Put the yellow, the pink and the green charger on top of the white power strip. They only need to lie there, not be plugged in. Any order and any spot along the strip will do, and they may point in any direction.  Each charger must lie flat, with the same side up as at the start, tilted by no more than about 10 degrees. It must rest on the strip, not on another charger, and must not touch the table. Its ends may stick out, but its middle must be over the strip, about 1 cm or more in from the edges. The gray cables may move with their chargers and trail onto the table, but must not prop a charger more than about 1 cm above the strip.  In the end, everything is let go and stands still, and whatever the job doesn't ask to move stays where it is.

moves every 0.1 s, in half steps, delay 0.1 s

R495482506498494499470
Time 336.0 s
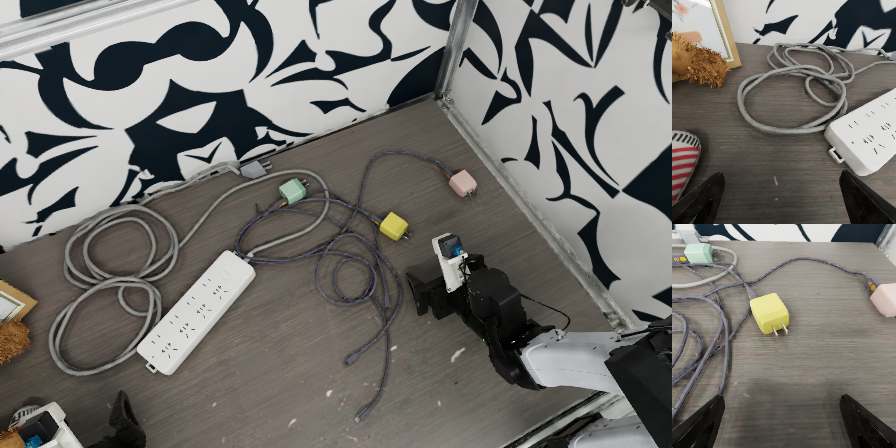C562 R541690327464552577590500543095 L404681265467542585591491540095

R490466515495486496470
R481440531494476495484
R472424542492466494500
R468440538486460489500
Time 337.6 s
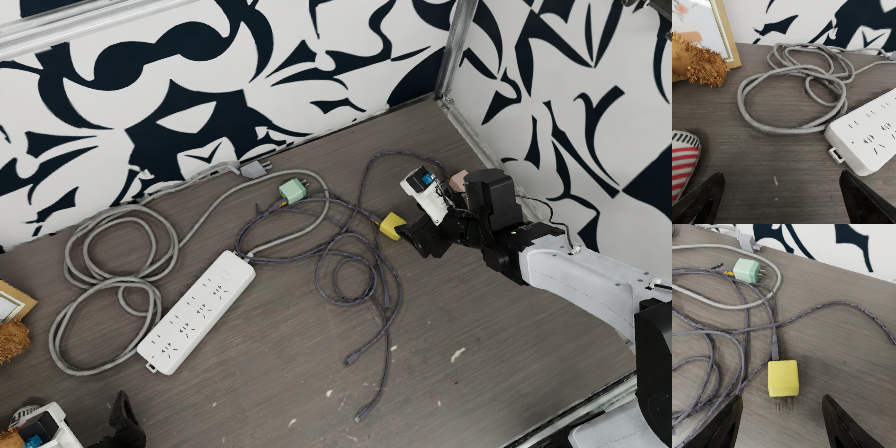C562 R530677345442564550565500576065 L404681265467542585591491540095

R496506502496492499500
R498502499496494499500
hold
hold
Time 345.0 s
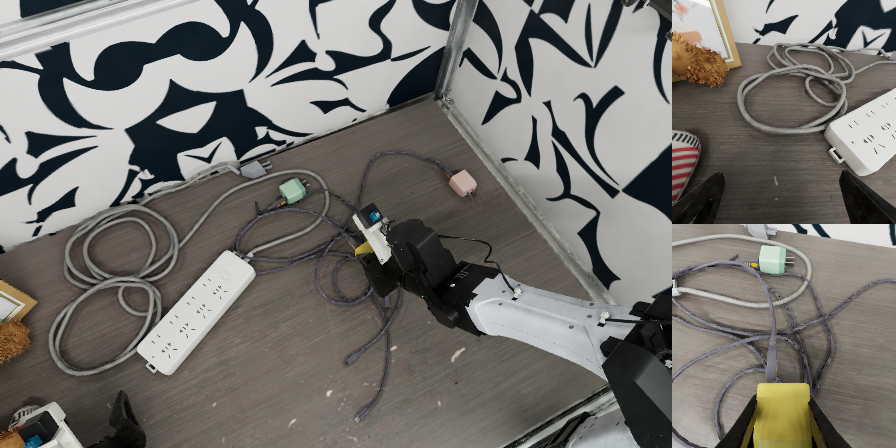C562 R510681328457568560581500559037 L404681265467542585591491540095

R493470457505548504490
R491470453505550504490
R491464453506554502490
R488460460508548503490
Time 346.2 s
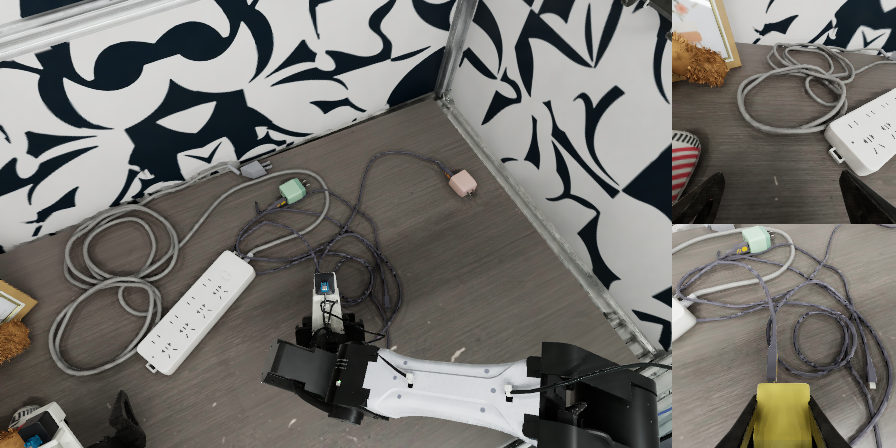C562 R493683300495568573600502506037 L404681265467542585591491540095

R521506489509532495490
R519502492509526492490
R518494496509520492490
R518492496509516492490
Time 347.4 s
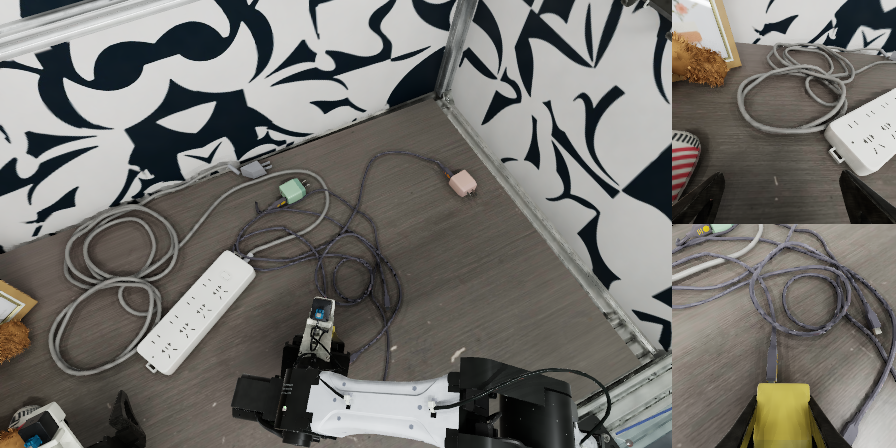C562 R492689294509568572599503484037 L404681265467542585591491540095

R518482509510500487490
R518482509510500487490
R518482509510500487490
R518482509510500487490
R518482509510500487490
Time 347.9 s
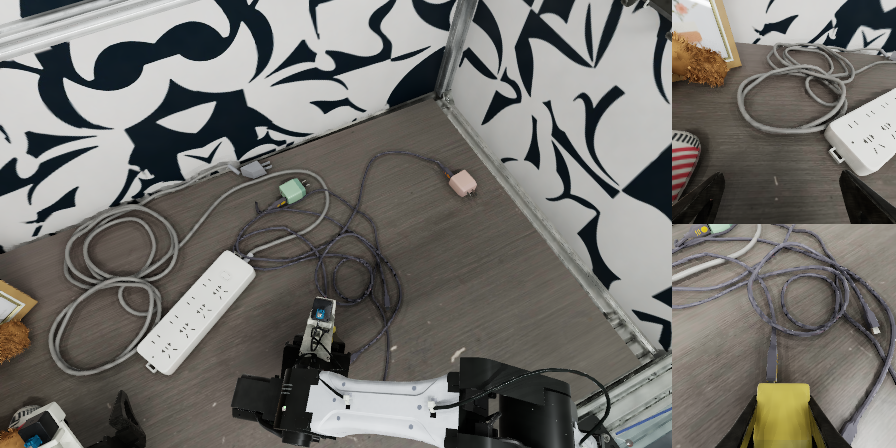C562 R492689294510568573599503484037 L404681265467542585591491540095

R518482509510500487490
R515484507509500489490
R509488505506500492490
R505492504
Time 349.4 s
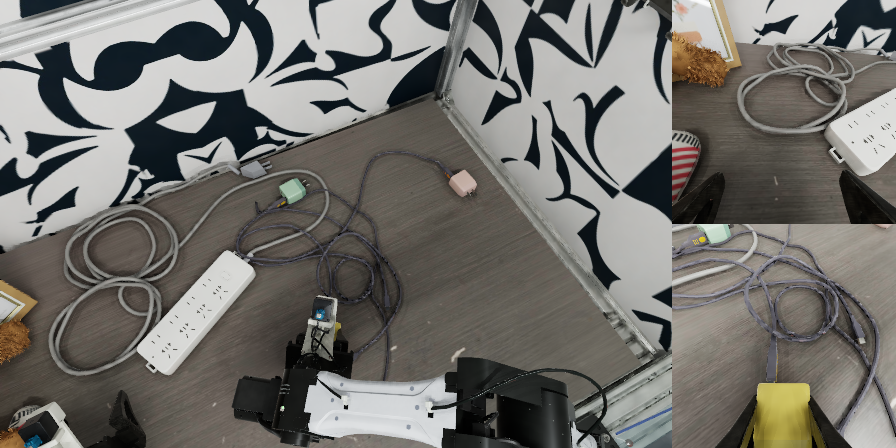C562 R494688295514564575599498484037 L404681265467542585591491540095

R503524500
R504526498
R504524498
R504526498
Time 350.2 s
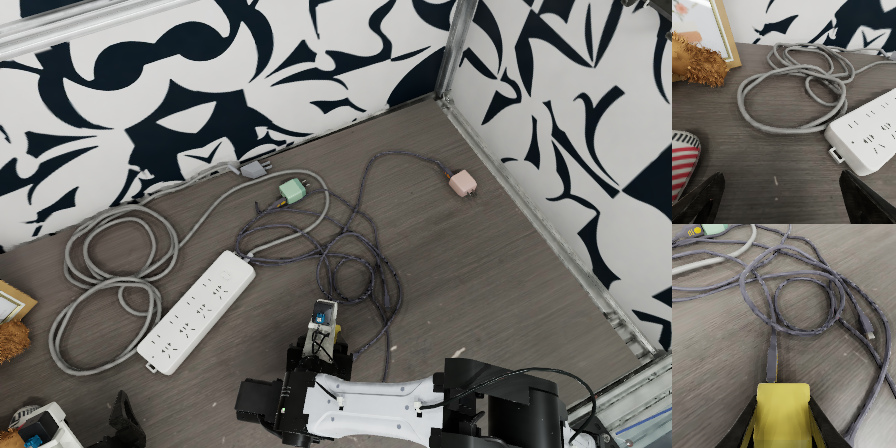C562 R494692295514564576599499484037 L404681265467542585591491540095

R505528497
R507532495
R508538496
R500500500500500500490
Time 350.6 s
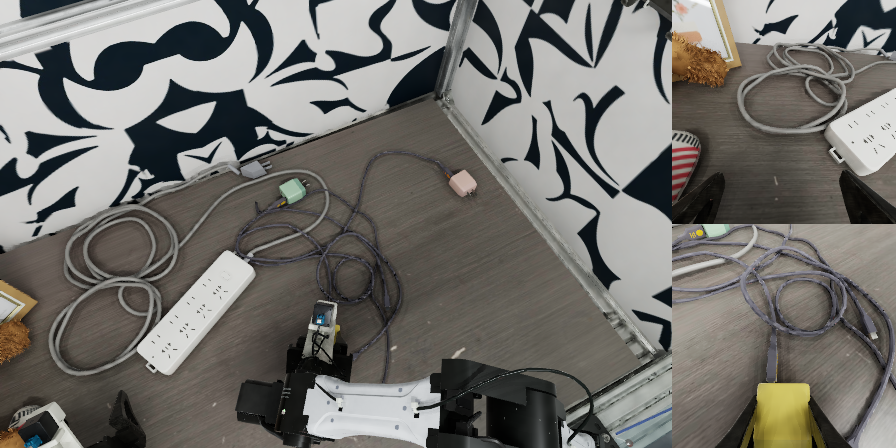C562 R494693296513562577599500484037 L404681265467542585591491540095

hold
hold
hold
R500502500500500500529
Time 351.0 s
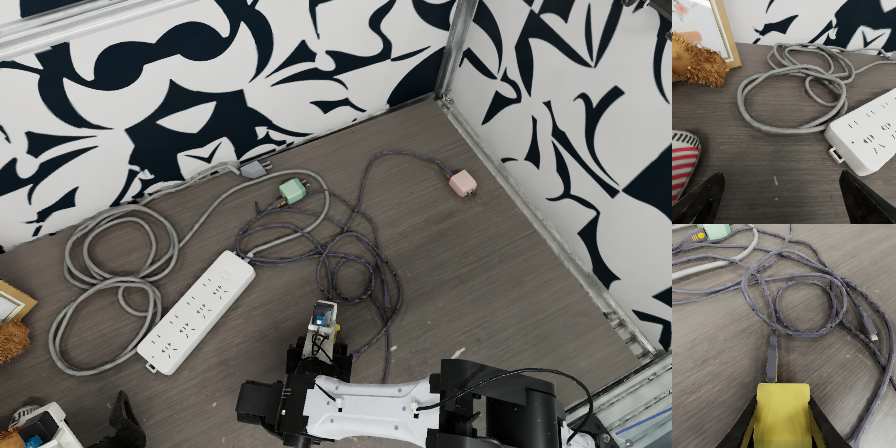C562 R494692296513562578599500484037 L404681265467542585591491540095

R500502500499500502529
R500502500499500502526
hold
hold
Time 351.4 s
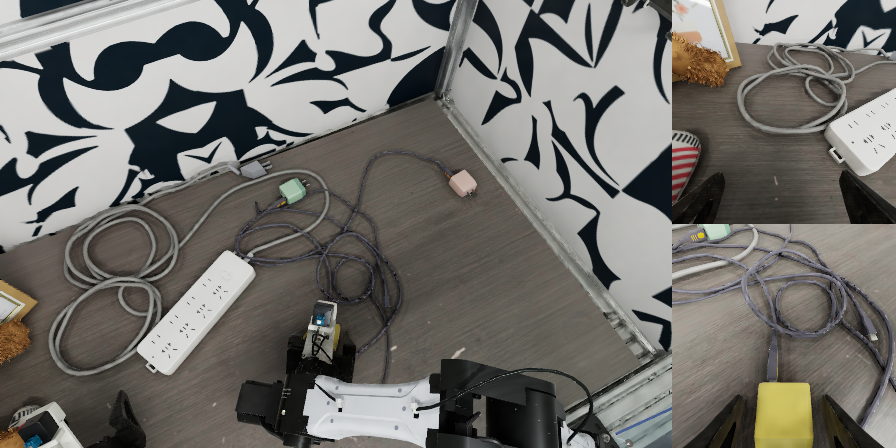C562 R494692296513562578599499484064 L404681265467542585591491540095

hold
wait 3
R499478492
R500452484
R504418475498498499500
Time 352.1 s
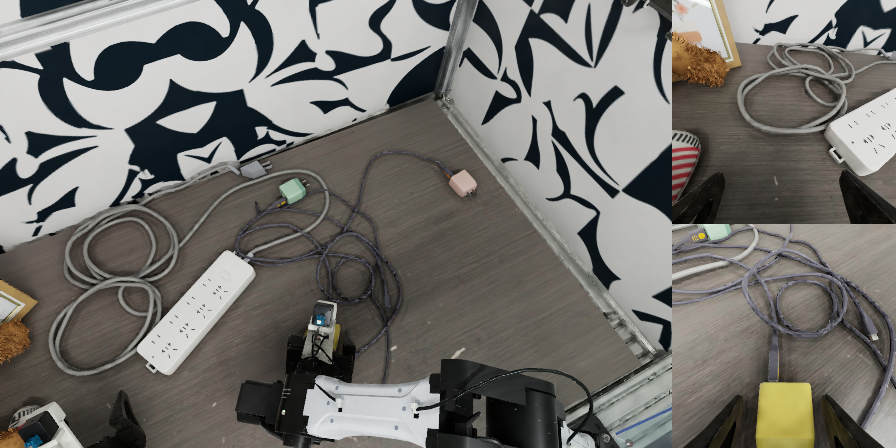C562 R494692295513562578599499484064 L404681265467542585591491540095

R503384470499496502500
R506398477500480503500
R510430487500468503500
R515468494500456497500
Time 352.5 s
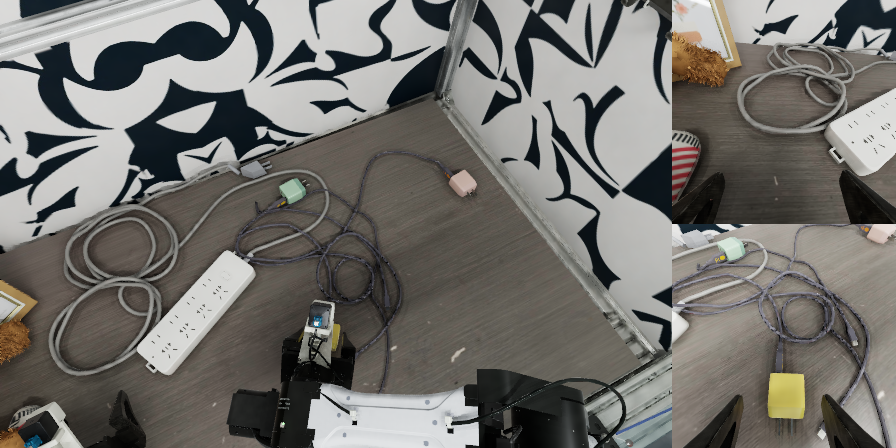C562 R494678292506562579600502491064 L404681265467542585591491540095

R503486500500448497500
R486488502500444503500
R476482501499440507500
R471478505500440510500
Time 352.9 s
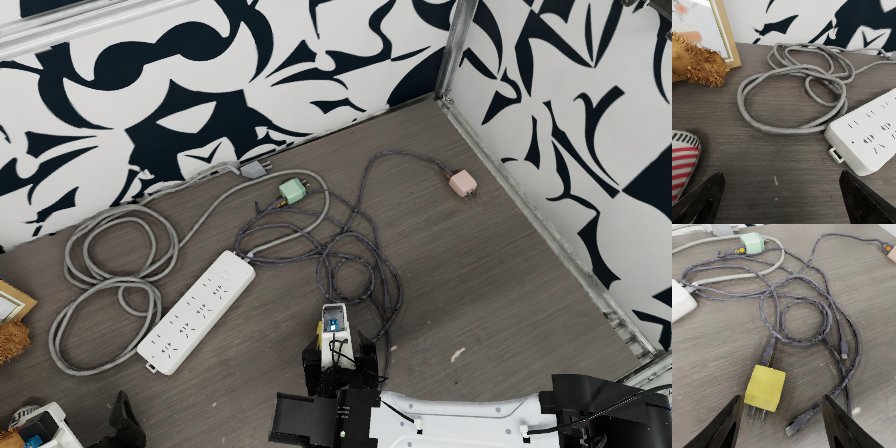C562 R499679291490562578599496516064 L404681265467542585591491540095

R469476507500440510500
R469476504501438511500
R469476501501436511500
R468474498500434513500
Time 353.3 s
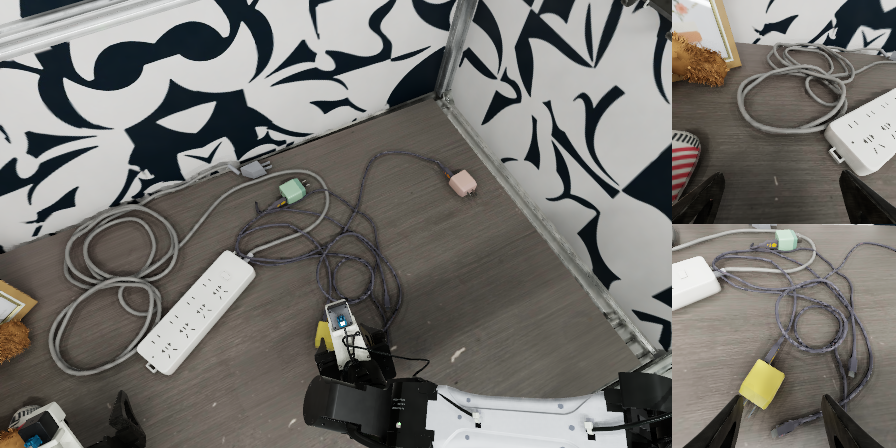C562 R501680292474563573593496538064 L404681265467542585591491540095

R468472498502434514500
R468472495502434514500
R469472494502432514500
R469470491502432514500
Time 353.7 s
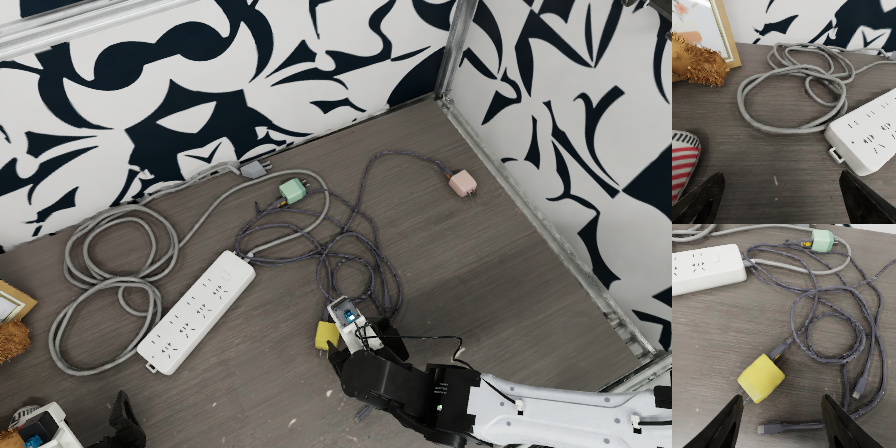C562 R502680293455565562580497561064 L404681265467542585591491540095

R471468488503430515500
R474468485503430515500
R475468483503428515500
R476468481505428517500
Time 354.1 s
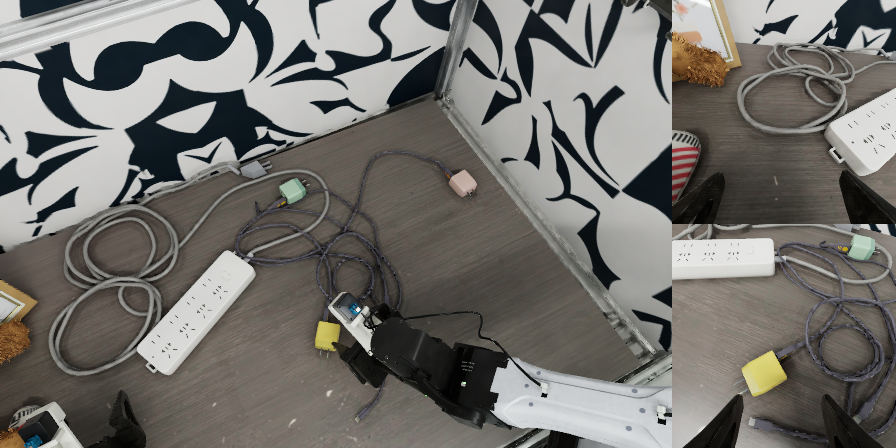C562 R503680294441566546561499579064 L404681265467542585591491540095

R480468480505426517500
R483468476505426517500
R484468475505426517500
R481470472505442514500
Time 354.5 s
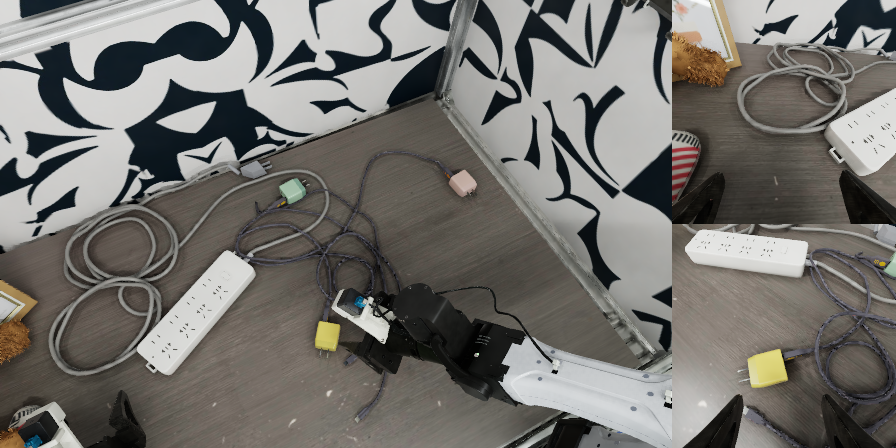C562 R504680295428565525534501594064 L404681265467542585591491540095

R477472474503458512500
R476474479503472512500
R480476487501482511500
R482478491501486511500
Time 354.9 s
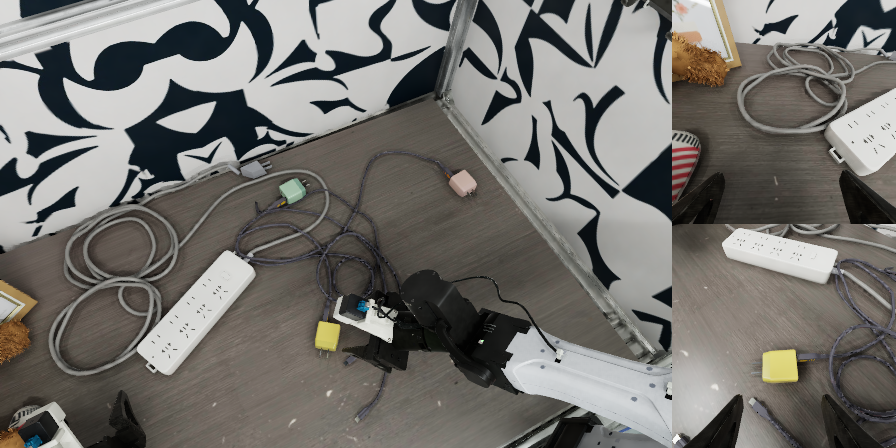C562 R503679293425564516522501598064 L404681265467542585591491540095

R484478495501488511500
R484478495501490511500
R484478498501490511500
R484478498501492508500
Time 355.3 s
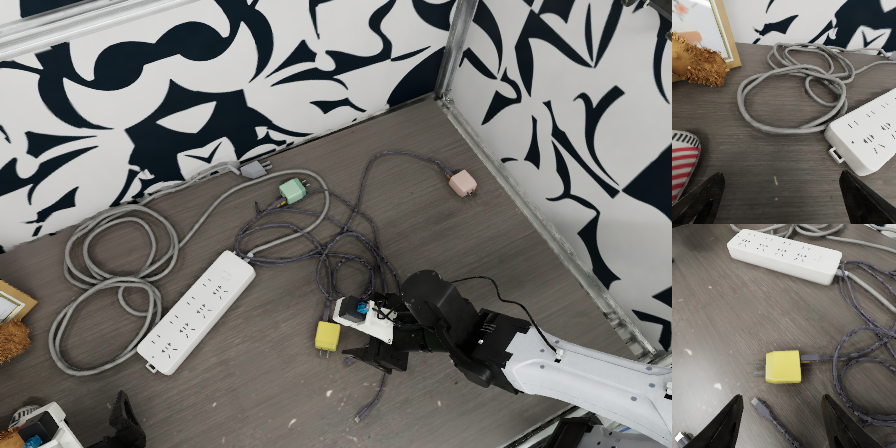C562 R503679292424563515520501598064 L404681265467542585591491540095

R484478498501492508500
R484478498503492510500
R483478499501492511500
R484476500501492511500
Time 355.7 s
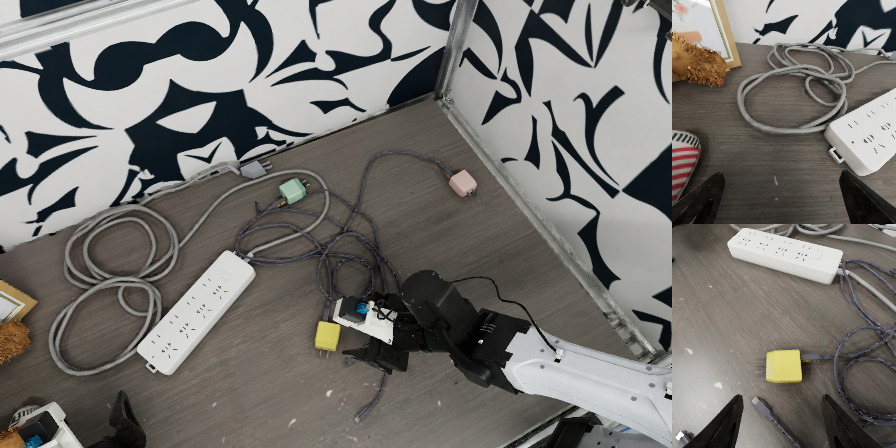C562 R503679292424564514520502598065 L404681265467542585591491540095

R484476500501492511500
R483476499501492511500
R483476499503492510500
R483476499503492510500
R483476499503492510500
R484476500501492511500
R484476500501492511500
R486478499503492510500
R487480500503494510500
R486480502503494510500
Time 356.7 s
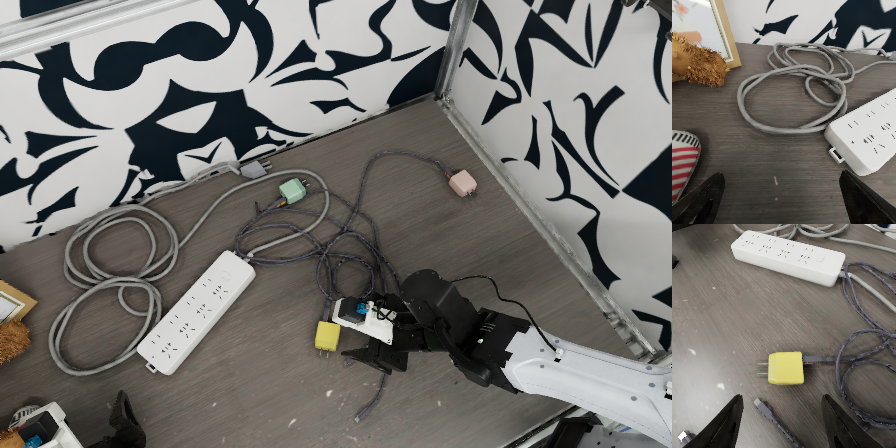C562 R503678291424563513519502598065 L404681265467542585591491540095

R488480503503494510500
R488480503503494510500
R478496506503494510500
R468510505501496508500
R458526508503496510500
R454526510504496511500
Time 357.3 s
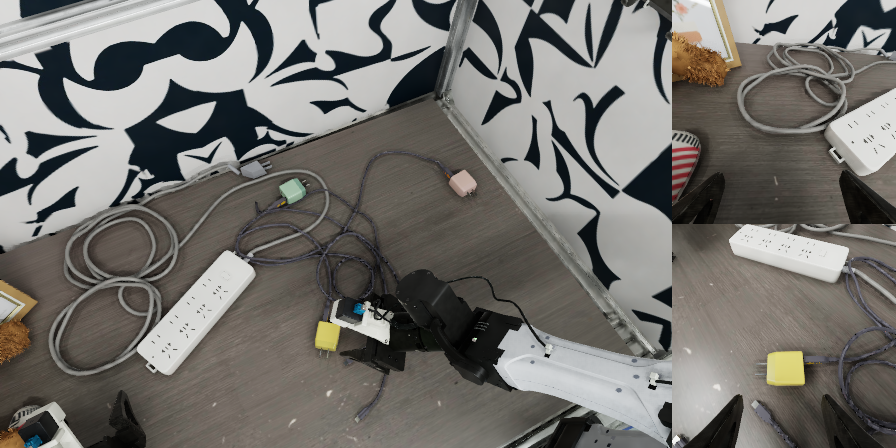C562 R501683292425565512518503598065 L404681265467542585591491540095

R451518510506496512500
R461500510507498513500
R466492511506498515500
R469490511506498515500
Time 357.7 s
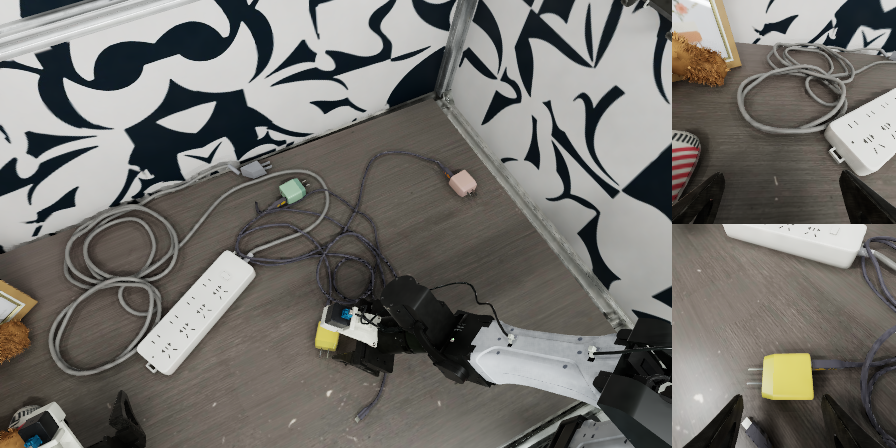C562 R498689292425565511517503598065 L404681265467542585591491540095

R471498508505498514500
R473500505504498511500
R475496503504498511500
R476496501504498511500
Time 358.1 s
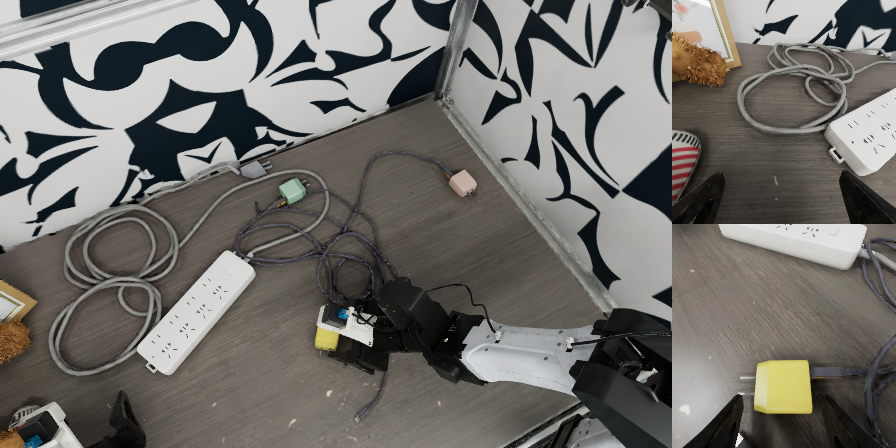C562 R496692293424564512517502598065 L404681265467542585591491540095

R478498503504498511500
R479500501503498510500
R482494501503498510500
R484490500503498510500
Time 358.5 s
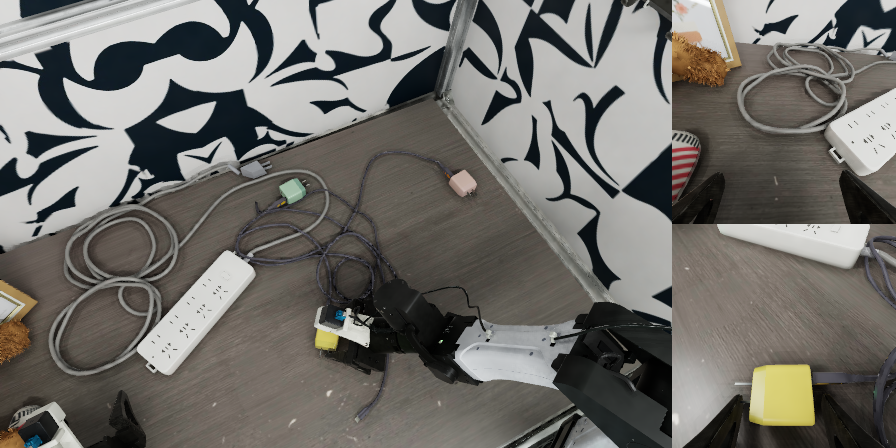C562 R495694294424563512517502599065 L404681265467542585591491540095

R486486499503498510500
R487488497501498508500
R487490497499498507500
R488490496499498507500
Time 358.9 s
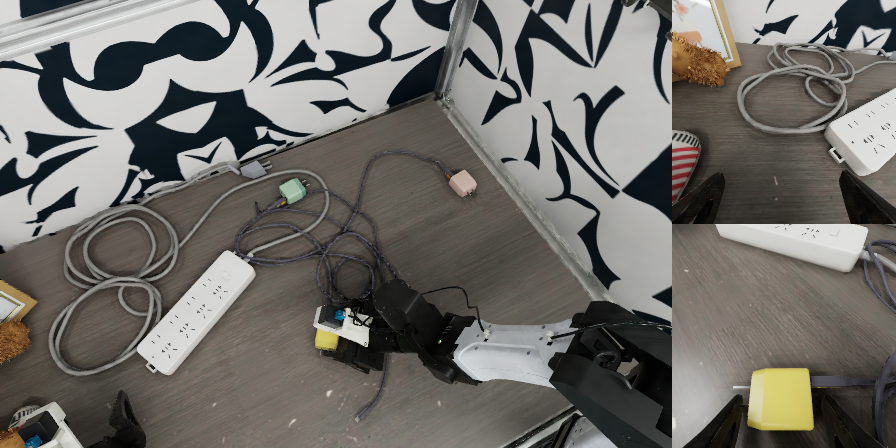C562 R495694294423562513517501598065 L404681265467542585591491540095

R488490496499498507500
R488490496499498507500
R488490496499498507500
R488490496499498507500
R490492497501498506500
R492494497
R497496498
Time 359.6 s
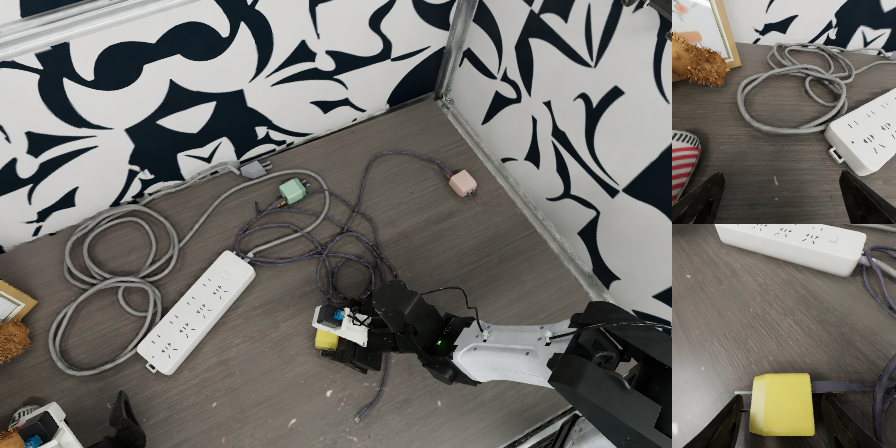C562 R494693294422561513517501598065 L404681265467542585591491540095

R497496498
R497498498
R498496499
R498496499
R498498499
R497498498
R497496498
R498498499
R498498499
R497498498
R498498499
R498496499
R498496499500498503460
R497496498500498503460
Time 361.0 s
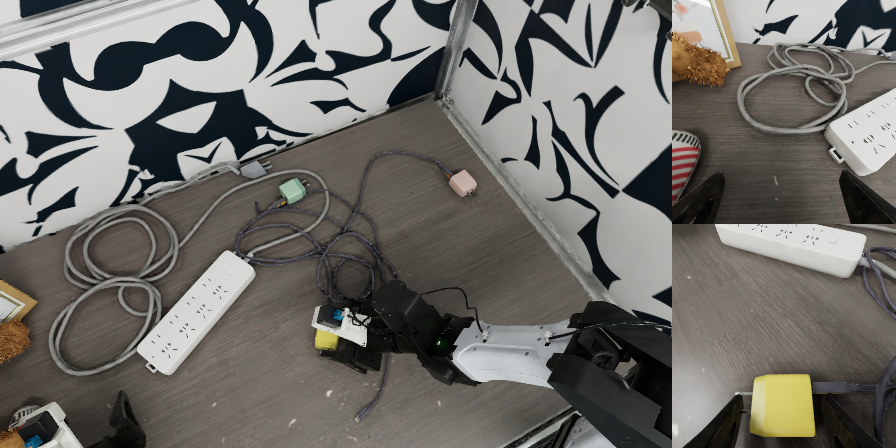C562 R494693294422561513517501598046 L404681265467542585591491540095

R498498499499498502460
R500498497499498502460
R500498497499498502460
R500498497499498502460
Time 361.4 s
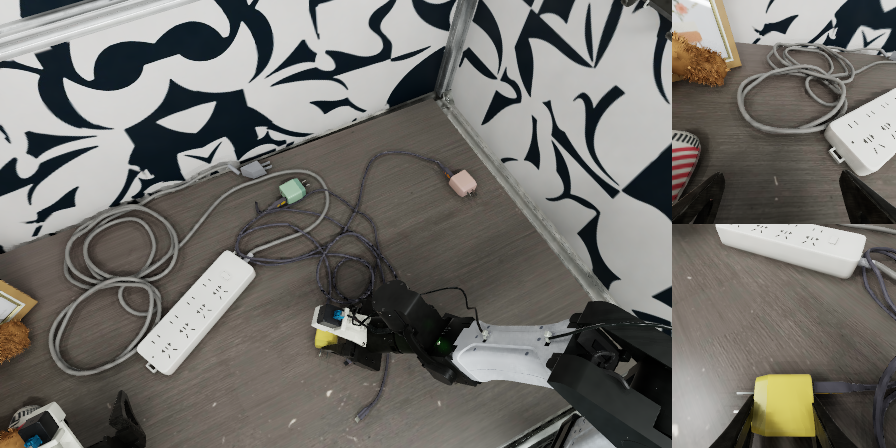C562 R494693294422561513517501598042 L404681265467542585591491540095

hold
hold
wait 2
R498476499
R500452500
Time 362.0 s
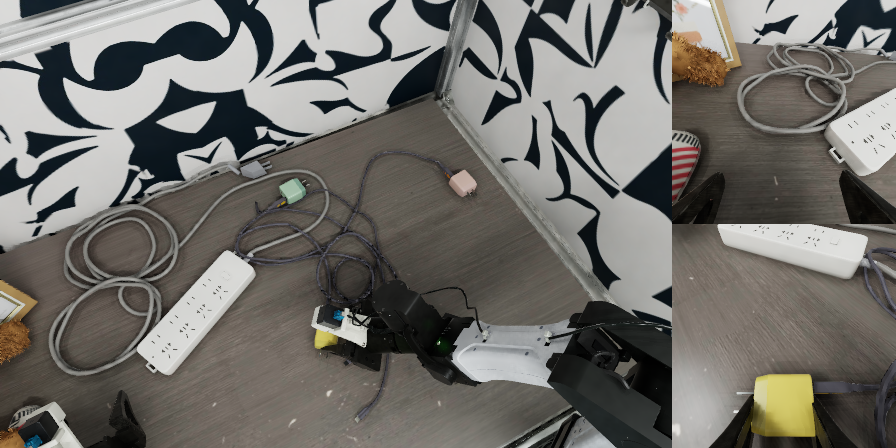C562 R493693293421561512517502599042 L404681265467542585591491540095

R493408499
R482368501
R454382500503508505490
R437422489503514502490
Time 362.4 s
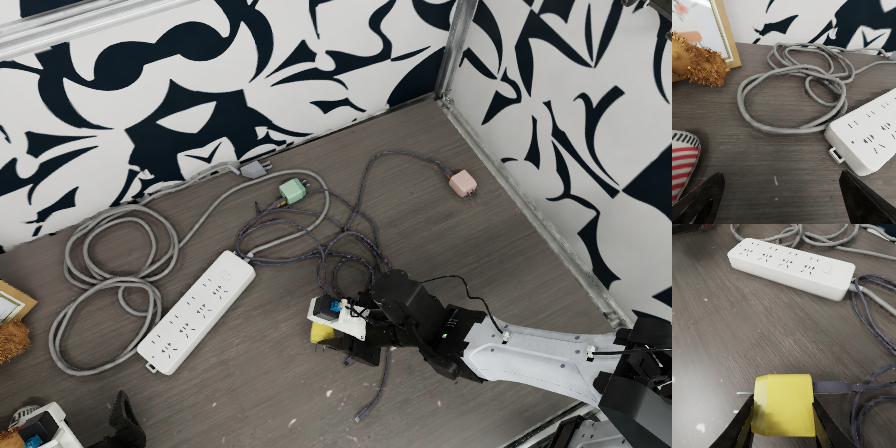C562 R489676294418556513516501599042 L404681265467542585591491540095

R432472483500520497490
R431496491500526497490
R424498506502530501490
R416490513505532504490
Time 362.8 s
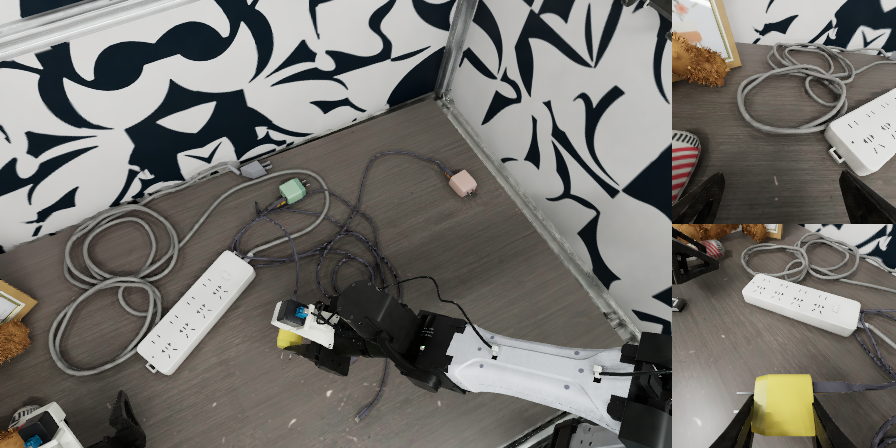C562 R477674289420558516521502598042 L404681265467542585591491540095

R435480518507528508490
R431472517509526512490
R426470516509528512490
R410472511510528513490
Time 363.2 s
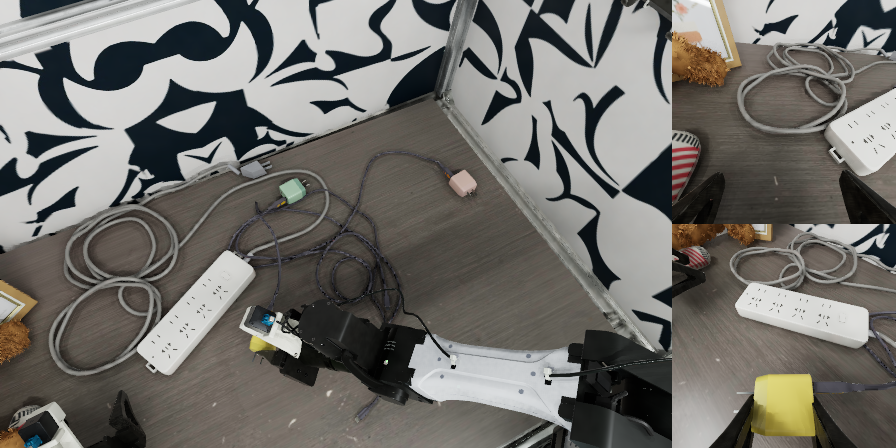C562 R467675288422557525531501595042 L404681265467542585591491540095

R431474510509524512490
R433474511509524512490
R429476516509526512490
R419476515509526512490
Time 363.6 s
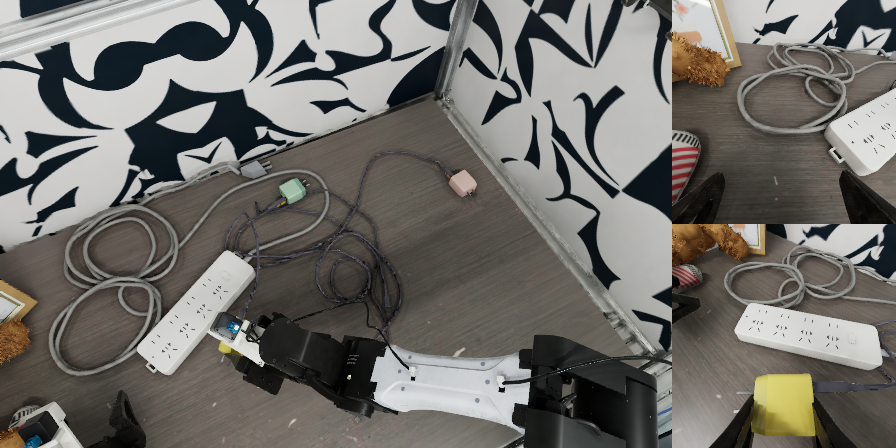C562 R456674287422554531537500593042 L404681265467542585591491540095

R416482516507526511490
R417486521507528511490
R437490525507524508490
R442498528506526505490
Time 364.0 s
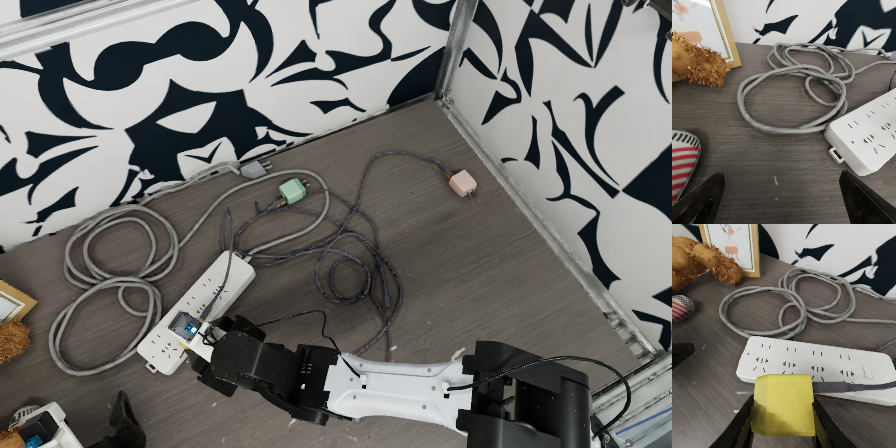C562 R440672288422547541546500589042 L404681265467542585591491540095

R440502531506526502490
R429502538506526505490
R431506540505526504490
R444512540504526501490
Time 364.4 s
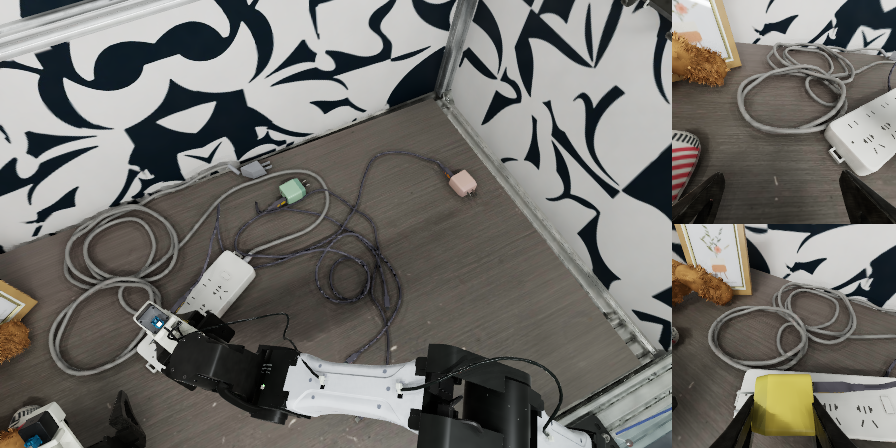C562 R428672293424543548554501584042 L404681265467542585591491540095

R446514539504524501490
R454514535504524501490
R457514532504522498490
R479518530499528494490
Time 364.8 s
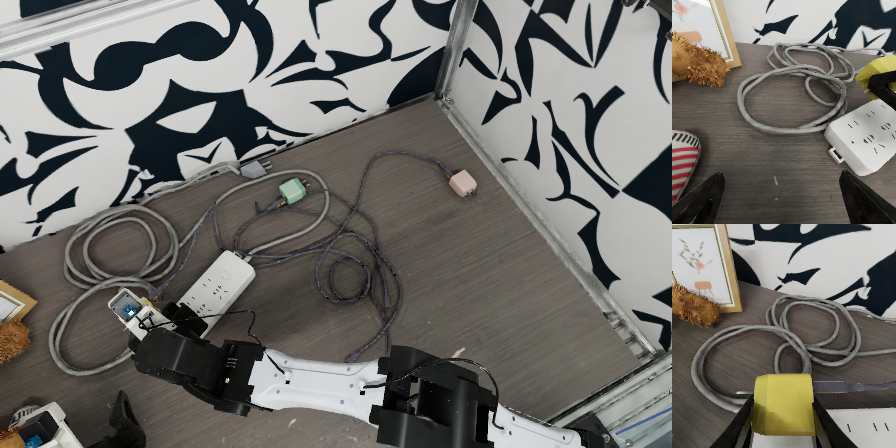C562 R418673298426540555560502580042 L404681265467542585591491540095

R498522529495534491490
R540528521488542483490
R562532515484544478490
R564532509486538479490
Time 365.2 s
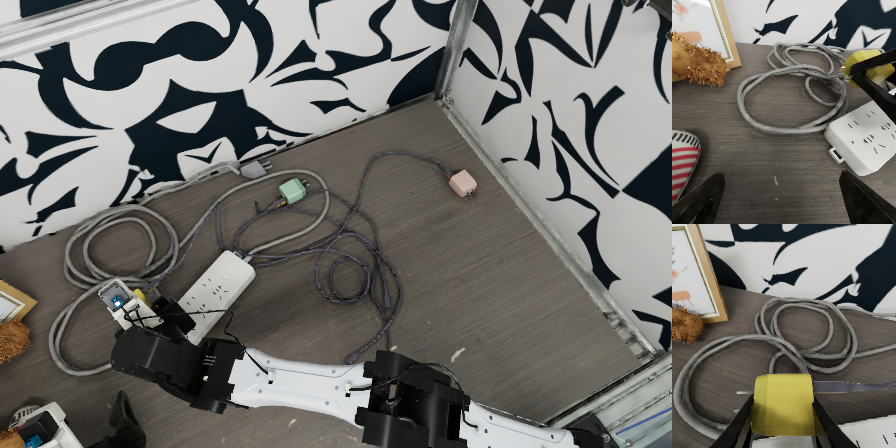C562 R416675301435543562570503571042 L404681265467542585591491540095

R562520508489534481490
R555502508490532487490
R551492507493528489490
R543482506495526493490
